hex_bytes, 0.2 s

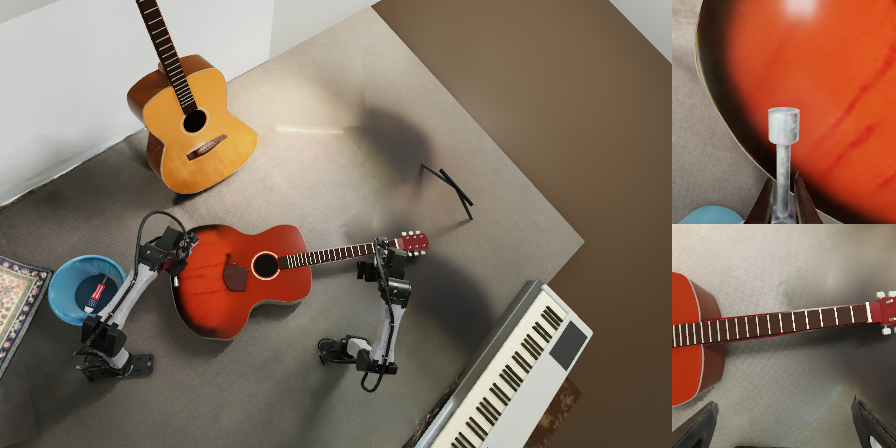R 420 1348 298, -4 87 49, 100 0 8, 92. L -232 1500 308, 15 98 14, 76 -2 -65, 14. Camera 1664, 20 93 30, 98 -21 0

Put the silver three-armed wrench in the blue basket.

8008008008008008000006D07397C081D80D77AFFF
